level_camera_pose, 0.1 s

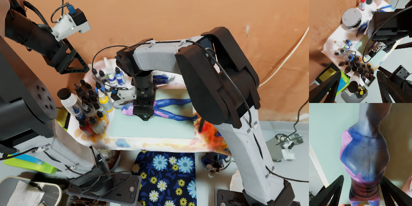R -76 540 367, -5 100 -2, 8 3 100, 79. L -245 326 398, 40 87 29, 60 -1 -80, 81. Camera 569, -7 81 59, 100 9 0
R481635342495600498508503600079 L439582349540587529560499420081

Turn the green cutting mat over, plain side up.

R480620343492600500507500600080 L439582349540587529560499420082
